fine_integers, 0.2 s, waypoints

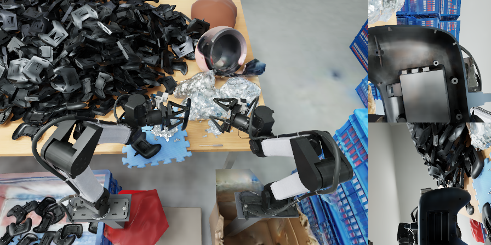R 321 -117 191, 57 82 -5, -14 4 -99, 91. L 302 3 185, 21 -97 -12, -1 -12 99, 67. Camera -192 21 886, 55 -2 -84, -2 -100 1
32059,-11726,19098,-15223,5897,-3599,9133,30225,294,18492,16833,1509,1835,6743

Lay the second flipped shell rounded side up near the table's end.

31662,-11452,19594,-15135,5671,-3564,9146,30245,-1239,18875,16213,2116,1437,2656
